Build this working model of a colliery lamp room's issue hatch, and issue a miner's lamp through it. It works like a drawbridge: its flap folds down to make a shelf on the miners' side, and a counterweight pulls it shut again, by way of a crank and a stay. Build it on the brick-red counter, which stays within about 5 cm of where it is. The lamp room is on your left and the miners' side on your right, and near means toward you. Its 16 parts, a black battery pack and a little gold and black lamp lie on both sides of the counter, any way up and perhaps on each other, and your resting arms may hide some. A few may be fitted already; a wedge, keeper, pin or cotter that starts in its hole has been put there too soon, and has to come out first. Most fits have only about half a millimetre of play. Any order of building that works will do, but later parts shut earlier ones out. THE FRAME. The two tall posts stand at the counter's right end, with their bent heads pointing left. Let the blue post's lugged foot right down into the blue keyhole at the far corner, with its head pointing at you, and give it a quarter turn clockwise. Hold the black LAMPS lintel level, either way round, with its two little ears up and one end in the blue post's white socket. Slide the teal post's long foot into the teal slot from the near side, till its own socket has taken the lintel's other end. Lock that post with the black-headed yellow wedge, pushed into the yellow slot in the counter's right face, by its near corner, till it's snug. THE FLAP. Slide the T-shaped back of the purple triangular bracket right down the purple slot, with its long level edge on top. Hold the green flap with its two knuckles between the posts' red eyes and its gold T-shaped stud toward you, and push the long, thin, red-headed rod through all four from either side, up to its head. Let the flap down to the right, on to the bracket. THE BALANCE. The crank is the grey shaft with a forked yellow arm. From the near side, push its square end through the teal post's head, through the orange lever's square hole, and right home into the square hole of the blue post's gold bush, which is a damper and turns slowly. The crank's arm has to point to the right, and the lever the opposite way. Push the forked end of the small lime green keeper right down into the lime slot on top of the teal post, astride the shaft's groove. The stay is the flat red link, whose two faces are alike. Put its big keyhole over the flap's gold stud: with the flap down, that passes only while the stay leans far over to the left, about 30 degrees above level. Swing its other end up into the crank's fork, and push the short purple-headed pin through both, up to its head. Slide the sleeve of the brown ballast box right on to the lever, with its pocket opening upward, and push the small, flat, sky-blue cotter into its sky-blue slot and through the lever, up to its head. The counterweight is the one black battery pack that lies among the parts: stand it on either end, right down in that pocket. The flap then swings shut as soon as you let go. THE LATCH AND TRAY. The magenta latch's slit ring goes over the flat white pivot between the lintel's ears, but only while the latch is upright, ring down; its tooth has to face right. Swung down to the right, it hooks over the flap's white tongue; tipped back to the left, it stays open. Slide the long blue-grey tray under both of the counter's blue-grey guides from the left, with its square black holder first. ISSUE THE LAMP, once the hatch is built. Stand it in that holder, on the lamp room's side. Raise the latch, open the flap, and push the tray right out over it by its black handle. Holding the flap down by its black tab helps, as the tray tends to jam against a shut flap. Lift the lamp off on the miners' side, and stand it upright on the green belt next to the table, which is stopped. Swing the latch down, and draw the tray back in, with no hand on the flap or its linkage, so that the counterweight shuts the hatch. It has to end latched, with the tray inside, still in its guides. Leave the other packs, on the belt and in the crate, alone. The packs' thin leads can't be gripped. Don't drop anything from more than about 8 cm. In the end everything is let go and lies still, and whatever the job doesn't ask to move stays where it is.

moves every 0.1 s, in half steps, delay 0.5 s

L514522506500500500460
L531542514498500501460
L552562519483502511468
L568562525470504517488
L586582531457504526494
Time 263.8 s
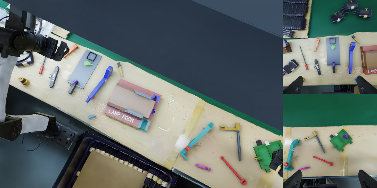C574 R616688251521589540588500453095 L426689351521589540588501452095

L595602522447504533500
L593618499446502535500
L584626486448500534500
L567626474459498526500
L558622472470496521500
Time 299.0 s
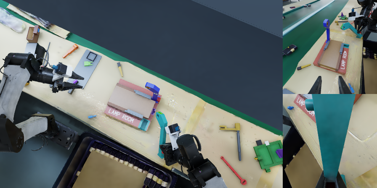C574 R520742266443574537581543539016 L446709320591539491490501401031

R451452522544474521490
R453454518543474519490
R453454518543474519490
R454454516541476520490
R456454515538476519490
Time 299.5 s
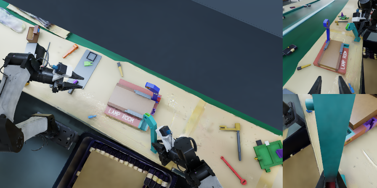C574 R513743269433562541571536561016 L446709320591539491490501401031

R458454514538478519490
R458452514538478519490
R459454511537478517490
R461454510536480518490
R462456509533480517490
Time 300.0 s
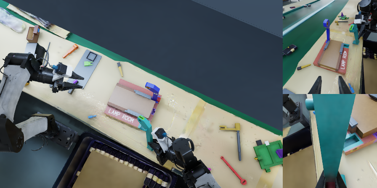C574 R509745270428556541564530571016 L446709320591539491490501401031

R466458508533482517490
R467460505530482516490
R469462504529482515490
R470464503527484514490
R472466502524484513490
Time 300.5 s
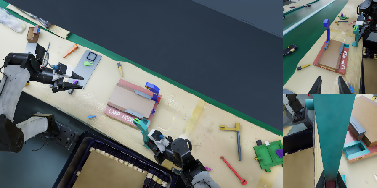C574 R505746271423549541557524578016 L446709320591539491490501401031

R472468502524484513490
R474468502522484514490
R473470500521486512490
R475472499521486512490
R475474499521486512490
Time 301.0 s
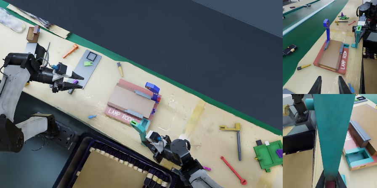C574 R503746271420544542553518583016 L446709320592539491490501401031

R477476498521486512490
R479476497520486510490
R478478495518486509490
R478480495518486509490
R478482495518486509490
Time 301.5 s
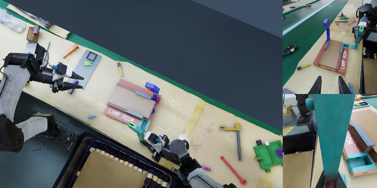C574 R501746272418540541550513586016 L446709320592539491490501401031

R478484495518486509490
R479484494518486509490
R480486496517486507490
R480488496515486508490
R484488499514488506490
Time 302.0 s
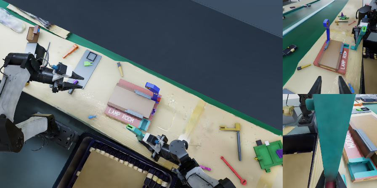C574 R500747272416536541547508588016 L446709320592539491490501401031

R487488504512488507490
R493488512509490505490
R497486521507492505490
R497486517504492505490
R498486514504494505490
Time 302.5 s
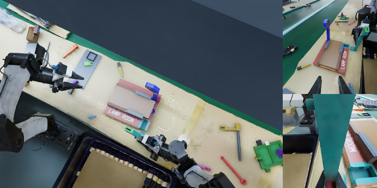C574 R498747272414532540543502590016 L446709320592539491490501401031

R497486508504494505490
R495486507504496505490
R495486507504496505490
R495486507504496505490
R495486504504496505490
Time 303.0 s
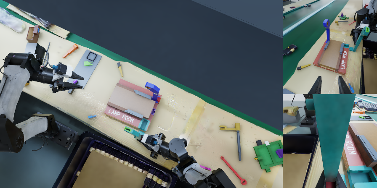C574 R498747274413531538541501591016 L446709320592539491490501401031

R495486504504496505490
R496488502504498505490
R496488502506498504490
R496488502505498502490
R496488502
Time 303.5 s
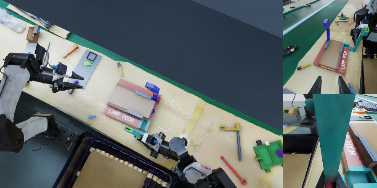C574 R498747274413530538540501592016 L446709320592539491490501401031

R496488502
R497490504
R499490503
R499490503
R498492501
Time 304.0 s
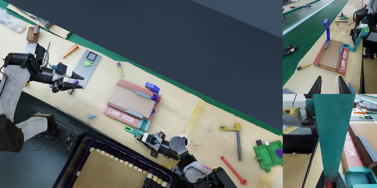C574 R498747274412530537539501592016 L446709320592539491490501401031

R498492501
R498492501
R498494501
R498494501
R501494502
R501496502
R500496500
R500496500
R502492504503502505490
R504488505503502510490
R504492503502502508490
R504502500
R505512497
R507516496493502499490
